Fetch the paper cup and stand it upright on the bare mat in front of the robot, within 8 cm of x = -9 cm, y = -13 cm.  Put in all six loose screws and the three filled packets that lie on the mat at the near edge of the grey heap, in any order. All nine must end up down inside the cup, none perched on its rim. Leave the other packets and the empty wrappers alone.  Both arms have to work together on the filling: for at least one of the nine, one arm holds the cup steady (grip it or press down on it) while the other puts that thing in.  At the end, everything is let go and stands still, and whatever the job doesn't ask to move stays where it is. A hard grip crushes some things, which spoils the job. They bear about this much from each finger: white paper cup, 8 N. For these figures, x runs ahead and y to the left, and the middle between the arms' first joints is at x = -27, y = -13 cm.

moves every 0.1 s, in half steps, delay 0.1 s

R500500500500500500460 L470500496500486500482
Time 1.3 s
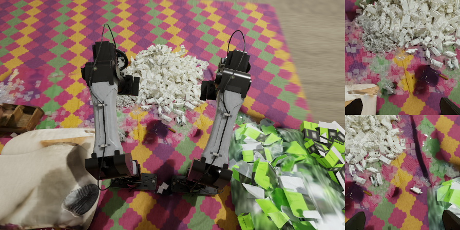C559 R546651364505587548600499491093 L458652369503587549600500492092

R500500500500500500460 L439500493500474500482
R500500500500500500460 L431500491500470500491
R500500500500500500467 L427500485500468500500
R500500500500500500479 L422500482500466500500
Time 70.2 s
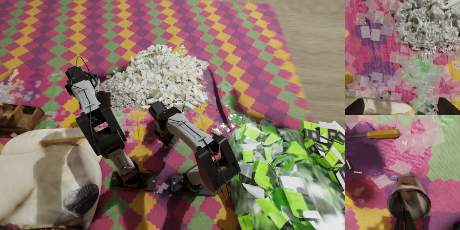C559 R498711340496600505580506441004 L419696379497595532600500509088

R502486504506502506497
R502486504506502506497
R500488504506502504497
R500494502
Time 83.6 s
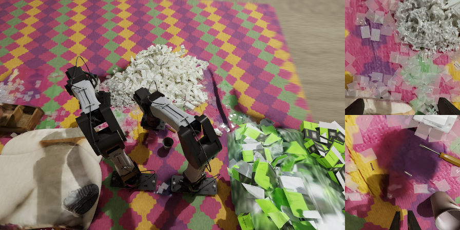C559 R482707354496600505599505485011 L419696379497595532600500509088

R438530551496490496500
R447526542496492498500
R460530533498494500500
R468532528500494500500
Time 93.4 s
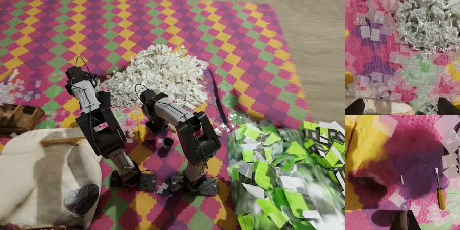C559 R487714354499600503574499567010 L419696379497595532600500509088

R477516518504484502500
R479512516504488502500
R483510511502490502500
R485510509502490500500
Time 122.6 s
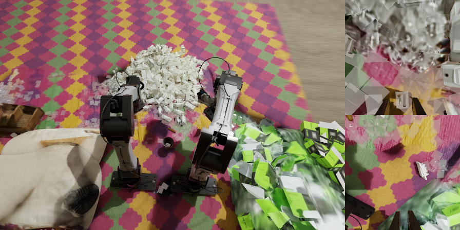C559 R548686353501600498580501560011 L454725386483597519578501563028

L500504500
hold
hold
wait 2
L498500498500500500482
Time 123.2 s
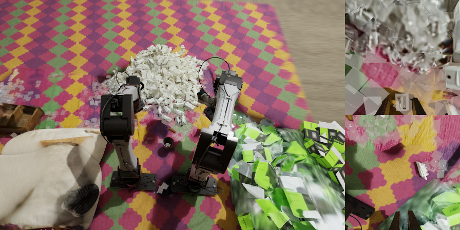C559 R548686353501600498580501560011 L454726386483597518578502563028

L498502498500500500482
L500502498500500500491
hold
hold
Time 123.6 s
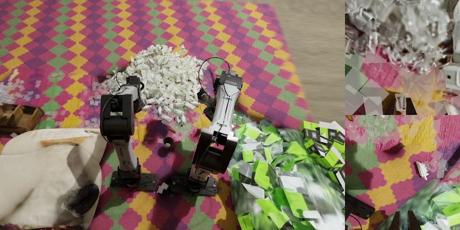C559 R548686353501600498580501560011 L454726386483597518578502563013

hold
L498474506508500499500
L499448512516500501500
L521422490512506499500
L542398467506510498500
L557406454502514496500
L565424461504514494500
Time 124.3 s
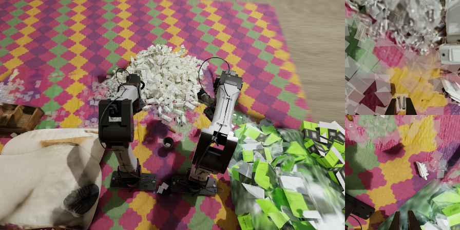C559 R548686353501600498580501560011 L456717381484597517579503561013

L563444457502512494500
L564454451499510492500
L566460447497510490500
L566466441495510490500
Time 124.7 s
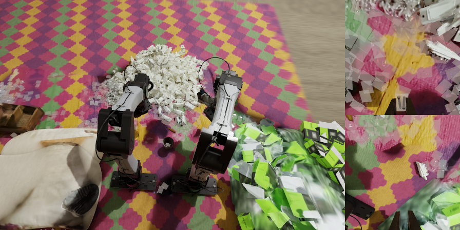C559 R548686353501600498580501560011 L467709372486598515585504552013

L565472437493510490500
L567476433493510488500
L565480433493508488500
L565486429491508489500
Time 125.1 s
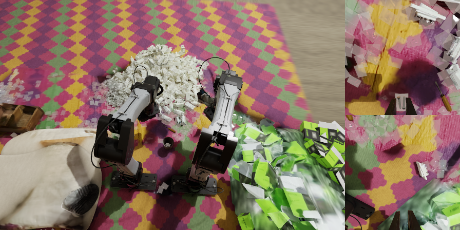C559 R548686353501600498580501560011 L477704363490599512589504545013

L564492423489508491500
L562496421487508491500
L560500421487506491500
L560502421487506491500
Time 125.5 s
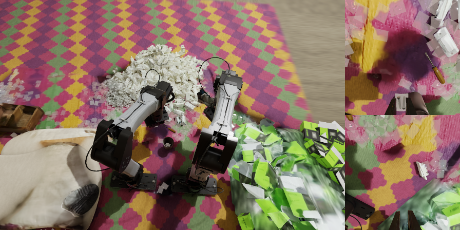C559 R548686353501600498580501560011 L488703354494599508593503538013

L558504419487506491500
L552516424487504491500
L543526433489502493500
L534530439490500495500
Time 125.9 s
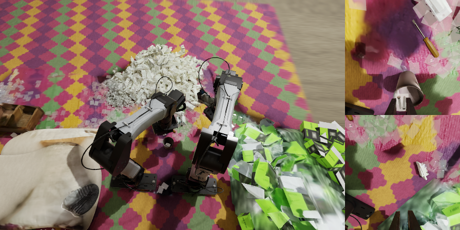C559 R548686353501600498580501560011 L497705343496600502595503531013

L528524450492498495500
L517518463492496497500
L508520473494496496500
L500526480496496498500
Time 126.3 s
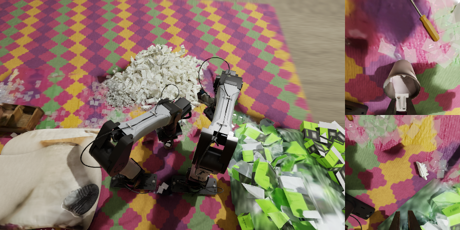C559 R548686353501600498580501560011 L501708339498600501595502531013

L497528480494498498500
L497526480494498500500
L497526482494500500500
L497528482494500500500
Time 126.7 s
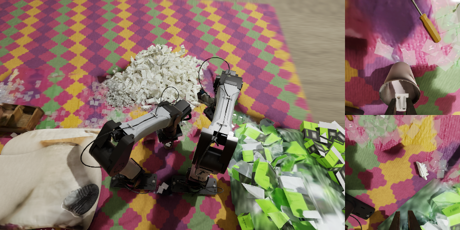C559 R548686353501600498580501560011 L501711339498600501595501531013

L495528480494500500500
L495522480492500501500
L495516480492500501500
L497512482494500500500
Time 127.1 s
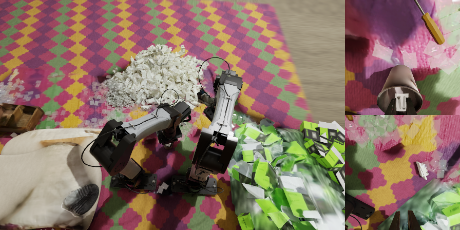C559 R548686353501600498580501560011 L501713339498600501595501531013

L497512482
L497510482
L497510482494500500500
L499506486
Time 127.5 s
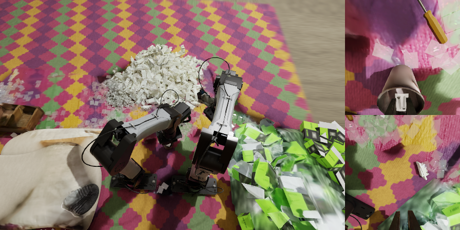C559 R548686353501600498580501560011 L501714338498600500595502531013

L499504492
L500502496
hold
hold
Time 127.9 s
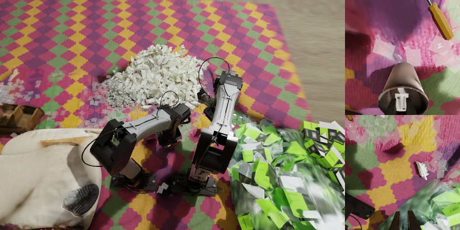C559 R548686353501600498580501560011 L500715337498600498595502531013

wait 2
L502498506500500500505
L505498512500500500505
L509472515511500491500
L514442521523500480500
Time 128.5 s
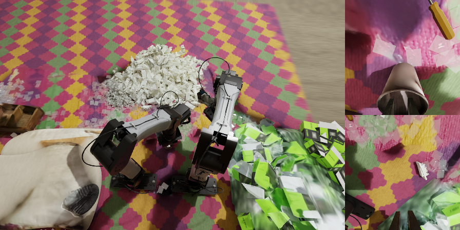C559 R548686353501600498580501560011 L500715337498600498595503531017

L491432537525504482500
L466434549521508488500
L446448556514512499500
L441458563514516503500
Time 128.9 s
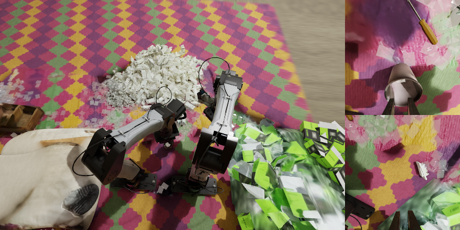C559 R548686353501600498580501560011 L496708341504600506595494532017

L437464567516520503500
L433468567516522503500
L452472550514520503500
L452474552514522503500
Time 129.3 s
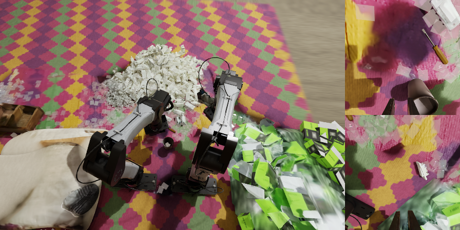C559 R548686353501600498580501560011 L487706348504600508596494529017

L442478559516522505500
L431478569518520505500
L452480554514520505500
L450484554512520505500
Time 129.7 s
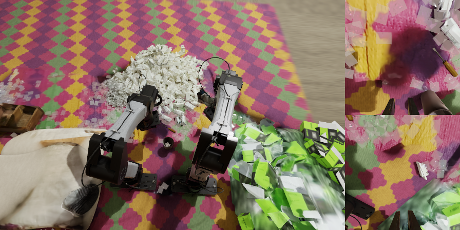C559 R548686353501600498580501560011 L477706355503599513597494522017

L442488561512520505500
L429490570513520507500
L450488554510518505500
L450488554510520505500
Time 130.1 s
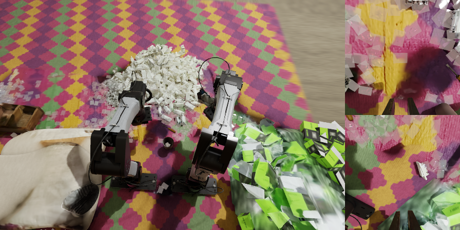C559 R548686353501600498580501560011 L468707361501599516598496518017

L440490559512518505500
L427492570515518507500
L448490552510518505500
L448492552510518505500
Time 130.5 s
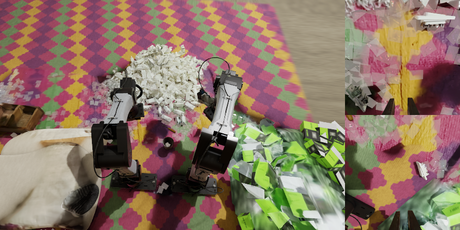C559 R548686353501600498580501560011 L459708368500598519599497513017

L440494559512518505500
L425500568515518507500
L444496550510516505500
L445498548510518505500
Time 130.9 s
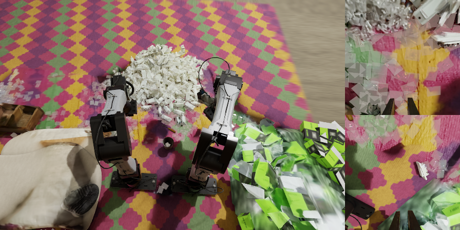C559 R548686353501600498580501560011 L449711375500597522600499506017

L440502557512518505500
L431506563512516505500
L443504548510514505500
L455504542508512503500
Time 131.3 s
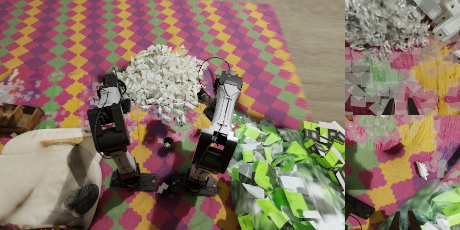C559 R548686353501600498580501560011 L441715381499597525600500501017

L463506539508510503500
L463510539508508503500
L466508533506506502500
L468504528506504502500
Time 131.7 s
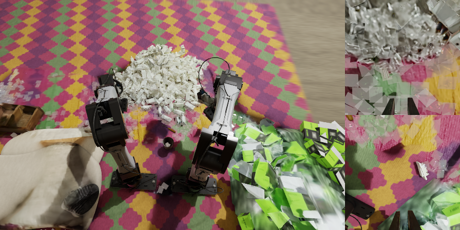C559 R548686353501600498580501560011 L438719384500597526600501498017

L470498528508504501500
L472496528508504501500
L474496528506504502500
L474498528506502502500
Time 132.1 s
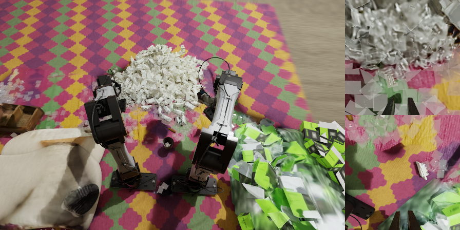C559 R548686353501600498580501560011 L436721385500596526600501497017

L474498528508502501500
L476494526508502501500
L480490522506502502500
L481488519506502502500
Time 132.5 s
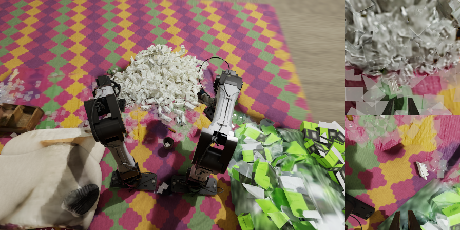C559 R548686353501600498580501560011 L435722386500596527600501497017

L482486521506502502500
L481486519506502502500
L481486519506502502500
L487490513
L493496509
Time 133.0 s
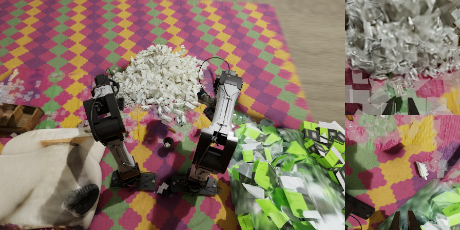C559 R548686353501600498580501560011 L433721388500596529600502496017

L498500504
hold
hold
hold
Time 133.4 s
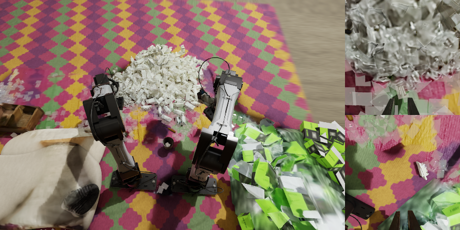C559 R548686353501600498580501560011 L433721389500596529600501496017

L498500500500500500508
L496502502500500500508
L496508500498498500500
L498514498496500498500
L500518498
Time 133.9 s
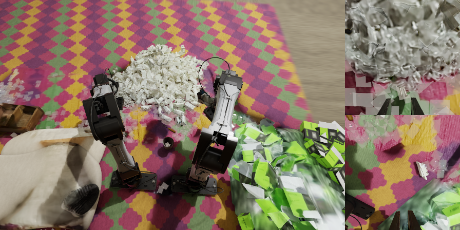C559 R548686353501600498580501560011 L432721389500596529600501496025

L500516498496500498500
L502510498
L502504498
hold
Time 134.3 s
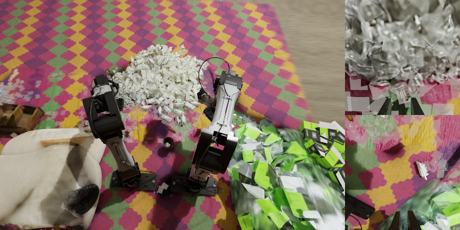C559 R548686353501600498580501560011 L432724389501596527600500496025

hold
L502506498498500500500
L502512496496500500500
L502516496494500498500
L502512496
L500506498
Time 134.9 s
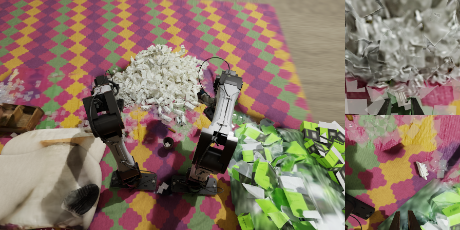C559 R548686353501600498580501560011 L432725388501597525600500496025

hold
L502502496
L502502496
L502502496
L502502496
L502502496
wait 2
L500502498500500500485
L500502498500500500485
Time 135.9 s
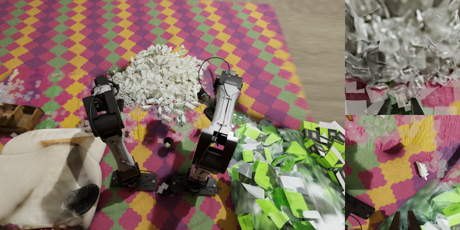C559 R548686353501600498580501560011 L432725388502597525600499496017

L502502498500500500493
hold
hold
hold
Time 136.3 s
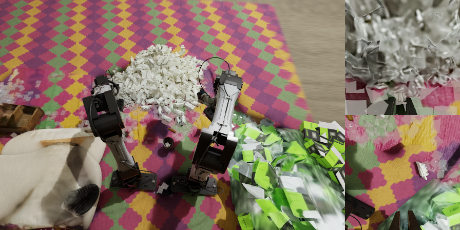C559 R548686353501600498580501560011 L432725388502597525600499496014

L498476504506500504506
L497450510515500507500
L525422488510500505500
L552398466504500506500
L567410453500498504500
L573436454500498504500
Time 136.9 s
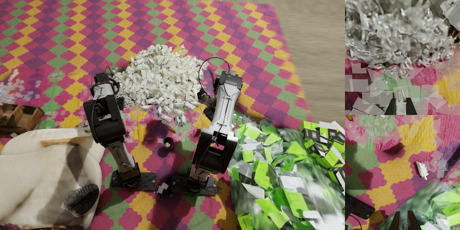C559 R548686353501600498580501560011 L438713384501597525600501494013

L570462449496494502500
L549478460496494502500
L547478460496494502500
L553476454494494502500
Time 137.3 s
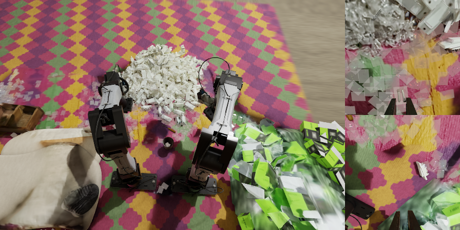C559 R548686353501600498580501560011 L447709378501598522600501494013

L566474445494494502500
L549476462500494502500
L547480460498492502500
L553484452494492502500
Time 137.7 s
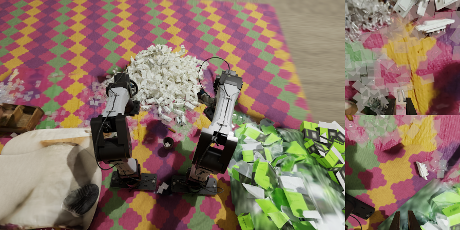C559 R548686353501600498580501560011 L457706371500598518600501493013

L566484443492494501500
L547484460498492502500
L545486458498490502500
L550488450496490502500
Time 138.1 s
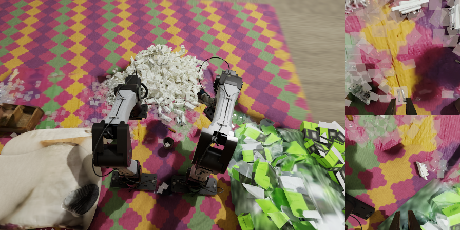C559 R548686353501600498580501560011 L465705364500599513600501493013

L564488441494492500500
L545490458498492500500
L545492458498490502500
L550494450494490502500
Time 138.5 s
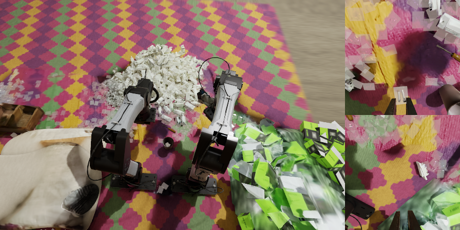C559 R548686353501600498580501560011 L475703357500600509600501493013

L562494441494492500500
L543494459498490500500
L543498457498488500500
L550502450494488500500
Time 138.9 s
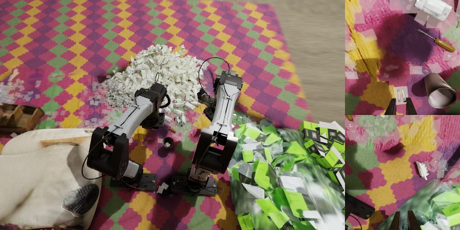C559 R548686353501600498580501560011 L484702350500600505600501492013

L562504441494490500500
L543502457496490500500
L539516457496488500500
L537526457494490500500
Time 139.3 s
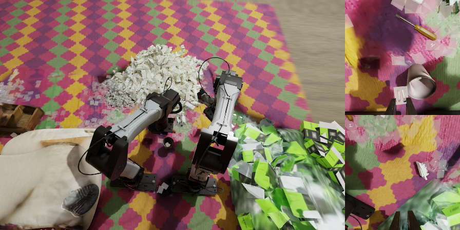C559 R548686353501600498580501560011 L494703343499600502600501492013

L539532455492492501500
L535528465494490500500
L524524472496490500500
L513526481498492500500
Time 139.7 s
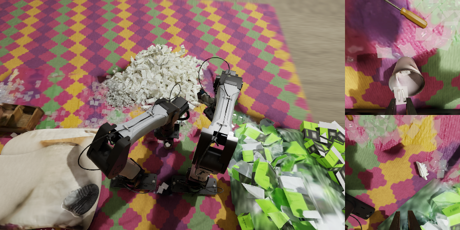C559 R548686353501600498580501560011 L499707338498600500600502493013

L503528488498494500500
L499528488
L499526488
L499524490
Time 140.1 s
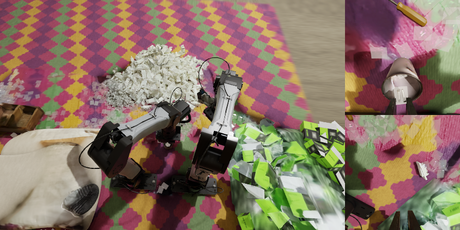C559 R548686353501600498580501560011 L500710337499600500600501495013

L499524490
L499524490
L499520490
L499514490
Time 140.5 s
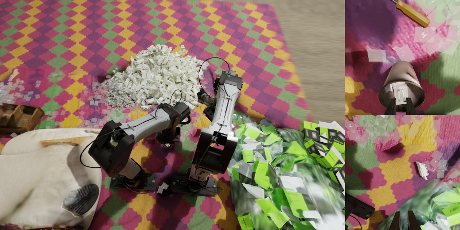C559 R548686353501600498580501560011 L500713337499600500600501495013

L499508490
L501506490
L499506492
L500504494
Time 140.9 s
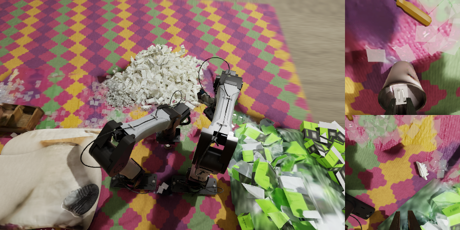C559 R548686353501600498580501560011 L500714336498600499600502495013

L500502496
hold
hold
hold
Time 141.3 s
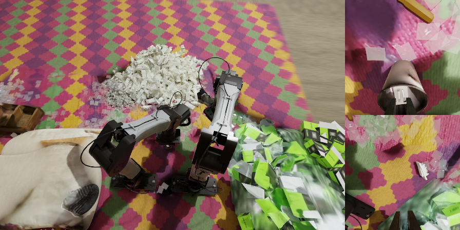C559 R548686353501600498580501560011 L500714336498600499600502496013

hold
L502500506500500500514
L505500512500500500507
L509472515511500489500
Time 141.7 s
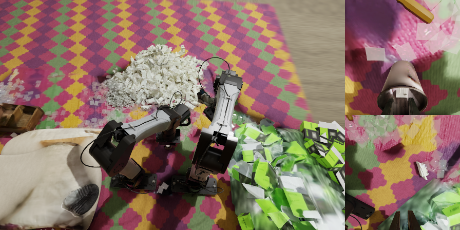C559 R548686353501600498580501560011 L500714336498600498600502496023

L513444519522500478500
L489406519519500483500
L463386515508500493500
L433390519500500502500
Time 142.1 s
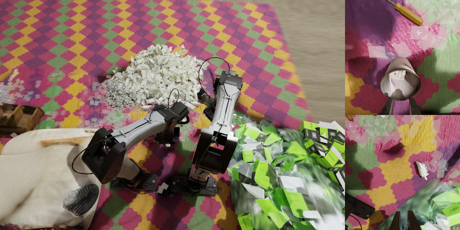C559 R548686353501600498580501560011 L498707336503600503600497497021

L416400526500504502500
L407402523500508502500
L411398521500512502500
L448424522506514500500
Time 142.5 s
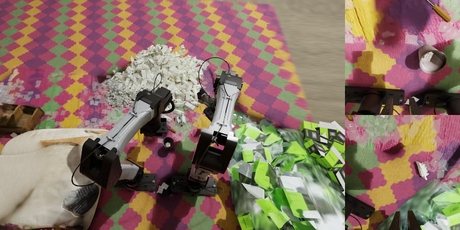C559 R548686353501600498580501560011 L484692337498600496600502502021

L477456520510514497500
L491480513508512499500
L493482511506506500500
L493482509506504500500
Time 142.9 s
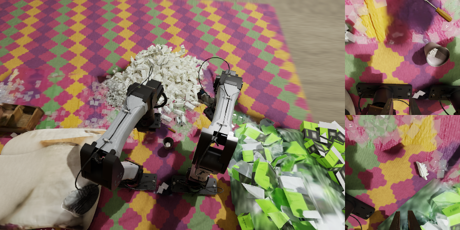C559 R548686353501600498580501560011 L480686338499600497600501497021

L493482511506502500500
L495486508
L496490504
L496494502
